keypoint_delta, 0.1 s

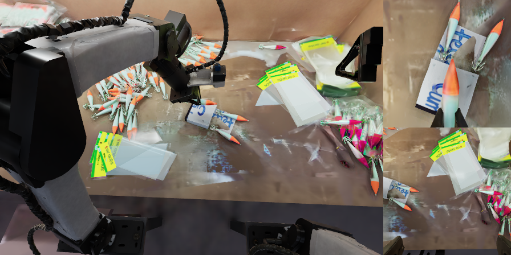R 281 238 205, 2 89 45, 100 -1 -4, 93. L 7 464 299, 47 88 -6, -5 -5 -100, 12. Camera 549, -2 91 42, 100 2 0

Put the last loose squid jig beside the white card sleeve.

R500500500 L510494502503497494508496484
